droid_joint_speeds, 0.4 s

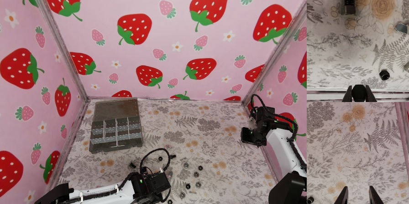R joints -13 94 81 -58 1 0, 357 -394 161, 32 -8 -95, -25 -97 0, 32. L joints -66 81 48 -45 0 -83, 108 62 63, 9 -19 -98, 29 -94 21, 20. Camera -55 53 890, 67 2 -75, 3 -100 0

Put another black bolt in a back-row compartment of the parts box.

[0.00, 0.00, 0.00, 0.00, 0.00, 0.00, 0.67, 0.80, -0.29, 0.00, -0.23, 0.17, -0.03, 1.00]
